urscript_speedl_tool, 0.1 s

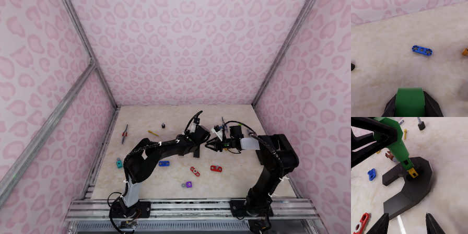R 194 809 475, -89 41 19, 40 51 76, 46. L 96 752 522, 5 58 81, 98 11 -15, 28. Camera 872, -1 75 66, 100 1 0

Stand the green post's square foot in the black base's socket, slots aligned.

speedl(in_tool([0.000, 0.000, 0.000, 0.00, 0.00, 0.00]), a=5) # right
rq_move(131) # right
speedl(in_tool([0.004, 0.000, 0.000, 0.00, 0.00, 0.00]), a=5) # left
rq_move(255) # left
